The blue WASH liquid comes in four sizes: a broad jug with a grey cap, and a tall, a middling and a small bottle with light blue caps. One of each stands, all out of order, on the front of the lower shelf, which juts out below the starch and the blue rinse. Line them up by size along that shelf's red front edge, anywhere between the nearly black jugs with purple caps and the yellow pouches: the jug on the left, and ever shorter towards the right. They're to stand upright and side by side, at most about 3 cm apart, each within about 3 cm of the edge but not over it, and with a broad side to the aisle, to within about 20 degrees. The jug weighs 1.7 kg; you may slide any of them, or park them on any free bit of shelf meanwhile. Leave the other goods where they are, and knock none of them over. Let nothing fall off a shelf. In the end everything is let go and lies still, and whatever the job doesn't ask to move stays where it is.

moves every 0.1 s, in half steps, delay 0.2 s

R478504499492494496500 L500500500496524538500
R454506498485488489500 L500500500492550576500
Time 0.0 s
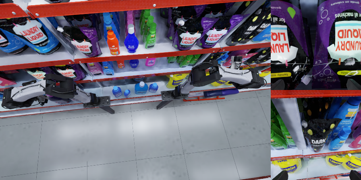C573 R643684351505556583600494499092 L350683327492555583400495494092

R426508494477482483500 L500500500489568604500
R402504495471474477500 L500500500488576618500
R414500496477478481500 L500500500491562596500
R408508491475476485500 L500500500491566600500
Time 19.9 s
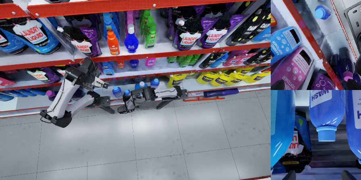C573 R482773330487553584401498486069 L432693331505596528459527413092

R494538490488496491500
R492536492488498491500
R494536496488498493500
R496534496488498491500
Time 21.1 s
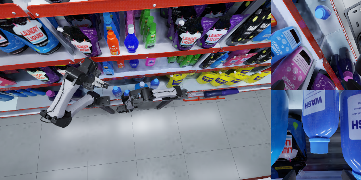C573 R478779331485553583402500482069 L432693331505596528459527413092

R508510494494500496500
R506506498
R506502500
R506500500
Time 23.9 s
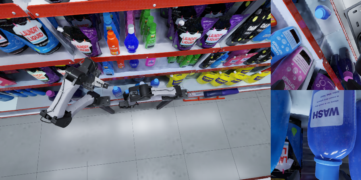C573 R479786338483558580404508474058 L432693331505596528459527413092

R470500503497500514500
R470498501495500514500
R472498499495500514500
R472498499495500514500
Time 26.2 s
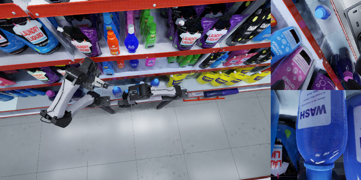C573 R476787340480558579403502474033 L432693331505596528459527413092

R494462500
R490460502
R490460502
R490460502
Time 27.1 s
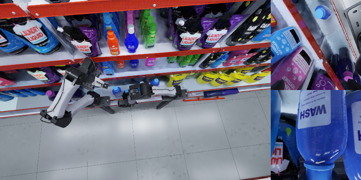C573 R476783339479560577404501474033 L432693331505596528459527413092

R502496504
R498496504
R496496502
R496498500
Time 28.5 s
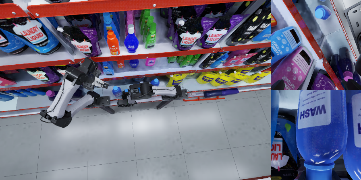C573 R475781340480558579403501475033 L432693331505596528459527413092

R585502442500526492490
R583500446500526492490
R594502455500530492490
R610506461500532490490
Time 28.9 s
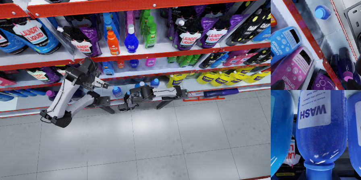C573 R482780332487558580401500484033 L432693331505596528459527413092

R606510471499530486490
R617516478499530484490
R627520486499532484490
R627522492499532482490
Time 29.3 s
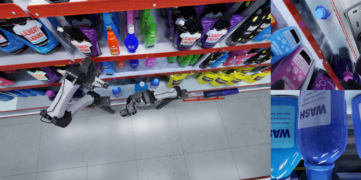C573 R490778325493557582400495495033 L432693331505596528459527413092

R640524501499532480490
R652522507499534478490
R654518512499534478490
R654516514499532478490
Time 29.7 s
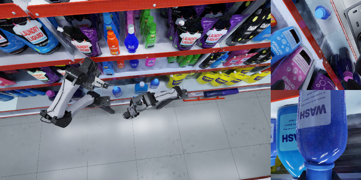C573 R500779322501559581401491508033 L432693331505596528459527413092

R650512513497530480490
R643510515497528482490
R635510519495526486490
R625510520494524490490
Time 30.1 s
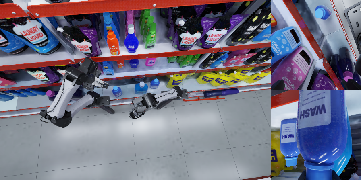C573 R516781324512559580402494520033 L432693331505596528459527413092

R613508520494522492490
R607506531494518492490
R602504543494514490490
R598502547494512490490
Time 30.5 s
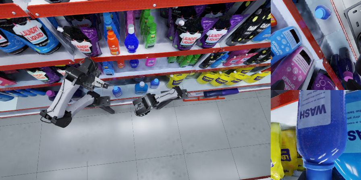C573 R531783328519559579404494527033 L432693331505596528459527413092

R595498557497510488490
R589496560497506488490
R583494562499502488490
R579492560499500486490
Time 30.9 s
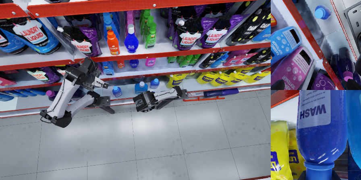C573 R543783335523560577406494533033 L432693331505596528459527413092

R572492552501498484490
R560494539499498484490
R559498531499498484490
R563500525499498482490
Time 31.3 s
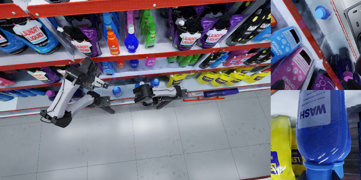C573 R550783344525560576407493537033 L432693331505596528459527413092

R563498519499496478490
R561500513499498476490
R558504507499498478490
R558504505499500478490
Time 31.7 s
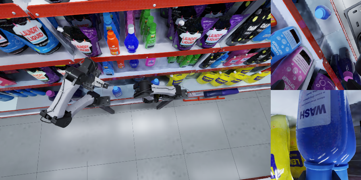C573 R552784347525560576408491537033 L432693331505596528459527413092

R554506503497500480490
R548508502497500480490
R544512502497500482490
R542512500497500482490
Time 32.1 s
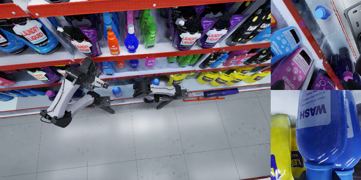C573 R554785348526559576407493537033 L432693331505596528459527413092

R542504500499500482490
R544500500499500482490
R544496500497500482490
R546496500497500482490
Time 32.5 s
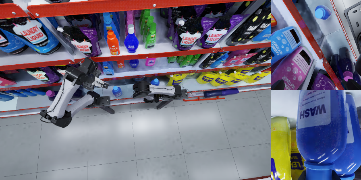C573 R554787348526559576407493537033 L432693331505596528459527413092

R544496500497500482490
R544496500497500482490
R542496498497500484490
R536496498497500486490
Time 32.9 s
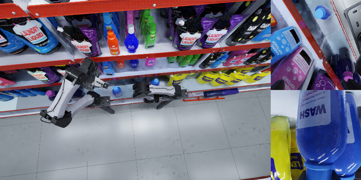C573 R554787348526559577407494537033 L432693331505596528459527413092

R528496497496502490490
R518498497496502494490
R510500496
R506500496
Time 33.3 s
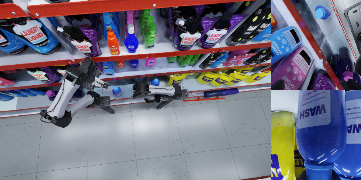C573 R558787349529557577407499536033 L432693331505596528459527413092

R504498498
R504498498
hold
hold
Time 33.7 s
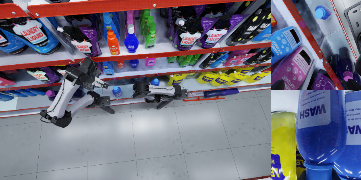C573 R559787348530558576407500537033 L432693331505596528459527413092

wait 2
R500502500
R500508500
R498510500500500500526
R496510498498500502526
R485492483500500502530
R478474467500500502508
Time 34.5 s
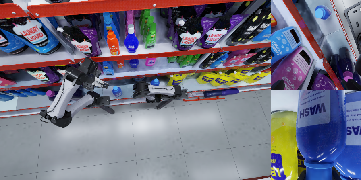C573 R560787348531558575407501537046 L432693331505596528459527413092

R463460448
R445456435495508512500
R453468442493516512500
R452466454489524513500
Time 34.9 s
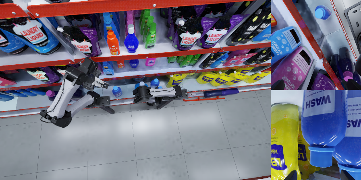C573 R558782344528555578405503532065 L432693331505596528459527413092

R448460463485528513500
R430454466483528517500
R435470471485522515500
R441464481483520513500
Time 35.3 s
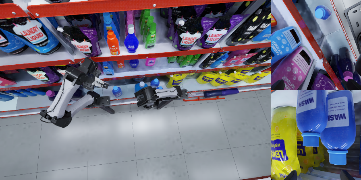C573 R551775339530559575407499537065 L432693331505596528459527413092

R448454489481520511500
R434438493479522517500
R436450491481516517500
R446446493479512515500
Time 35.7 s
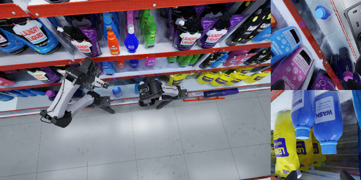C573 R544768338533565569412495547065 L432693331505596528459527413092

R456438496477512513500
R454422502475514517500
R458436500479510515500
R468434500477508515500 L510500500502504502500
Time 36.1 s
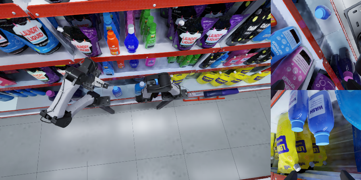C573 R538759339533571562416493553065 L432693331505596528459527413092

R478430501477508517500 L518500503504510506500
R480416507475510523500 L526500505504514508500
R480432503479508519500 L518500507502508508500
R492434502479506517500 L527510511503506512500
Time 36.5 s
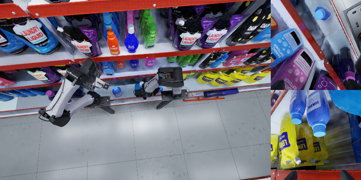C573 R537748341532577555419492559065 L433693331505596528454527415092

R500432502477506517500 L541518514505508514500
R500416508477508525500 L557528515507512518500
R494430506481506525500 L543526516507504514500
R498430502481504525500 L539540518507498512500
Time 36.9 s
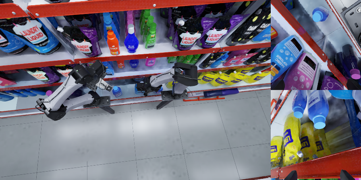C573 R539737344530583547423491564065 L439695331501596526443522421092

R498426500481502527500 L539552516509494512500
R500412504482504533500 L545566514507494518500
R488424503484502531500 L539552514507496514500
R494424500484502531500 L539554516509492510492
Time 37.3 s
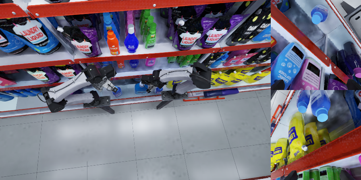C573 R545727345526588540427490568065 L445702332492596526439516423092

R502422498484502531500 L537558514512494509492
R508408498486502539500 L542572510509496514495
R498420498490500536500 L534558510507496510500
R502422492490498536500 L534560510510496508493
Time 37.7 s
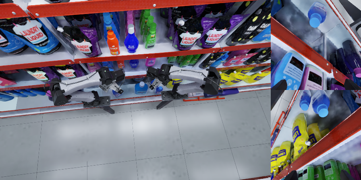C573 R550717346520592534432488572065 L451712333482595526438510422085

R507424488490498536500 L534562508512498509493
R515410489492502542500 L534578506511500515500
R502420490496498540500 L526562505509498510500
R499428488496496536500 L524562505512498509500
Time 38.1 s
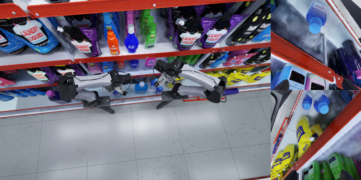C573 R557708346513595529437485576065 L455723333474593527437505422079

R497434486496496534500 L522568503512498509500
R499428488500500536500 L520584501511500515500
R488438493504496534500 L512564501509500510500
R476454497507492528500 L506562504512500509500
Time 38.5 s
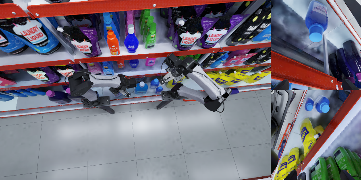C573 R563700343506597524443483581065 L459734333468590529437502422079

R468464502509488524500 L500562506513502511500
R465468510511492525500 L490570506513502515500
R465466514513494525500 L488564505511502515500
R463466516513494525500 L494538506512502509500
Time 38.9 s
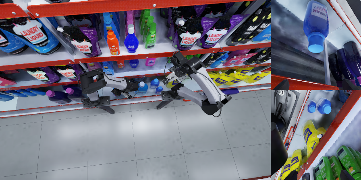C573 R565697341503598522444483581065 L460745333462587531437500422079

R469470517513496523500 L494530510510502506500
R475480515511498517500 L488524509508502506500
R483490513507500510500 L480526509508502508500
R487494513508500506500 L476522507506502508500
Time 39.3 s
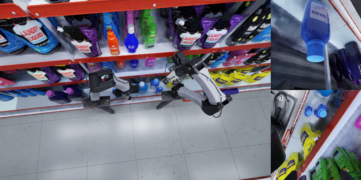C573 R563694341495597523444478580065 L460752333459585533437500422079

R491496512506500504500 L478520507506504508500
R496496508 L480518509506504508500
R498498504 L478518509506502510500
L476518509504502510500
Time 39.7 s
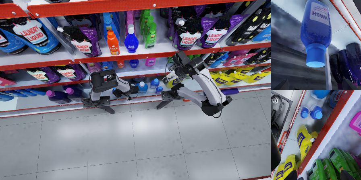C573 R561693342492596526444474579065 L459755334460585535437501423079

L476512509504502510500
L478506507504502510500
L480502505504504510500
L478500503502504510500
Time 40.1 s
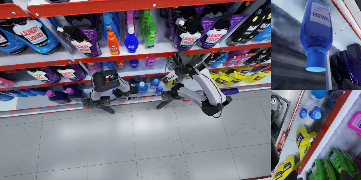C573 R561693342491596526444473579065 L459758335459584535437502422079

L478500503502504510500
L478500503502504510500
L482500503502502510500
L488500501502502508500
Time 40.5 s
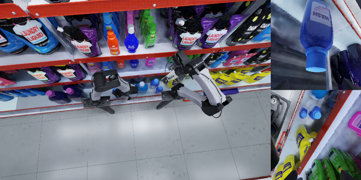C573 R561693342491596526444473579065 L458758335459584536436502423079

L490498502
L494496500
L496496500
L496498498
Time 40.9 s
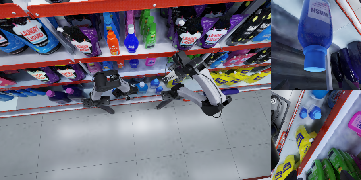C573 R561693342491596526444473579065 L457758335457582537436501423079

L496498498
L496498498
L496498498
L496498498
L496498498
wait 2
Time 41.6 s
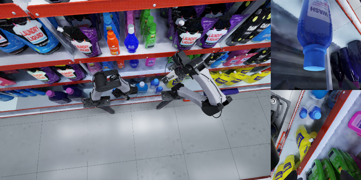C573 R561693342491596526444473579065 L456758335456582537436500424079

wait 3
L494514510
L487526519
L487530521
L493534522502502494500
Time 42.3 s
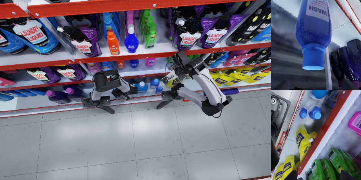C573 R561693342491596526444473579065 L455758335455581537436499423079

L505532522502504490500
L509532520502504490500
L511530521504502490500
L513524517504504490500
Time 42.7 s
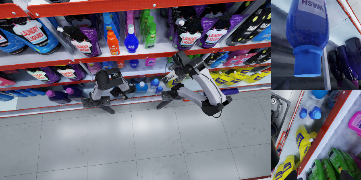C573 R561693342491596526444473579065 L451762337452581535437496423079

L511522517504502490487
L509522516504502490487
L507524516504502490493
L505522516504502492500
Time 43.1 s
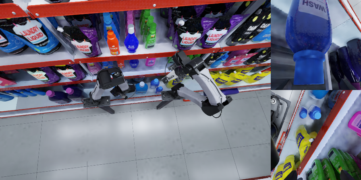C573 R561693342491596526444473579065 L450764339453581535436496423069

L509518514504502490500
L513514513504502490500
L513510511504502490500
L514508509504502492500
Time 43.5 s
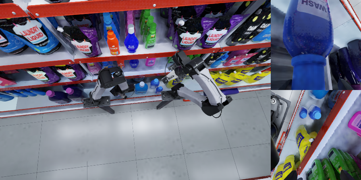C573 R561693342491596526444473579065 L449766339453581535436496423066

L514508509504502492500
L514508509504502492500
L512506509502502494500
L508504506
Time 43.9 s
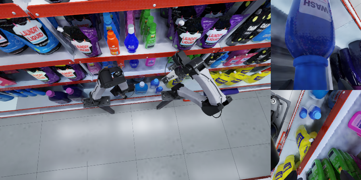C573 R561693342491596526444473579065 L450767340454581536436498423066

L504504504
hold
hold
hold
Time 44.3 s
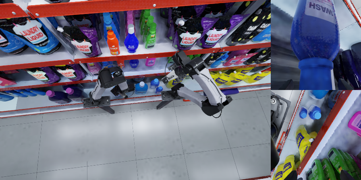C573 R561693342491596526444473579065 L451768341456582537435500424066

hold
L498498498500498500460
L498498498500498500460
L498498498500500500460
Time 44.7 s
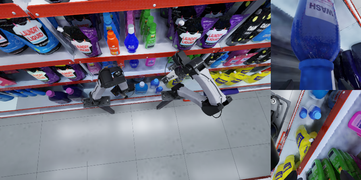C573 R561693342491596526444473579065 L451768341456582537435500424056

L498498498500500500461
L498498498500500500461
L498498498500500500461
L498488498
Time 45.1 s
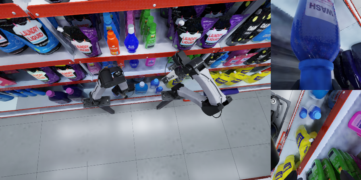C573 R561693342491596526444473579065 L451768341456582537435500424040

L498476498
L500468500
L502460500
L502460502
L498464504
L492468504504500508490
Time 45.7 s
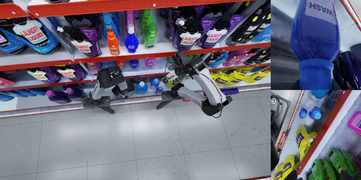C573 R561693342491596526444473579065 L452767340458584536436501423040

L488472501502500510490
L488472503502500508490
L492472504504502508490
L494474504504502506490
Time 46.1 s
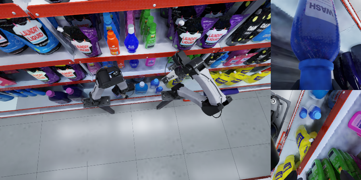C573 R561693342491596526444473579065 L452766340459584536436501423040

L494480504504500506490
L494486504504500506490
L496492504504502506490
L500494506
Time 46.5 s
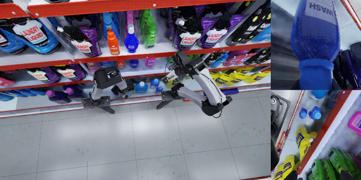C573 R561693342491596526444473579065 L451764340458583535436500423040

L502498506
L504500504
hold
hold
